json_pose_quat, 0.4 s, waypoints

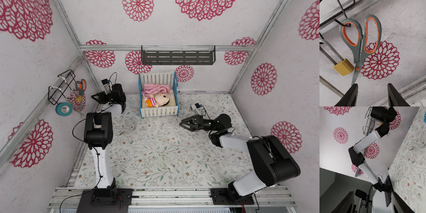R 297 -62 241, 6 100 8, 31 5 -95, 57. L 518 470 224, 19 98 -1, 86 -17 -48, 48. Camera -57 52 804, 64 1 -77, 0 -100 -1
{"right": {"position": [0.297, -0.062, 0.241], "rotation": [0.721, -0.674, -0.086, -0.136], "gripper": 0.057}, "left": {"position": [0.518, 0.470, 0.224], "rotation": [0.568, -0.643, -0.302, -0.416], "gripper": 0.048}}

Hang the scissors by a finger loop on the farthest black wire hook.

{"right": {"gripper": 0.058}, "left": {"position": [0.507, 0.455, 0.241], "rotation": [0.559, -0.633, -0.317, -0.432]}}
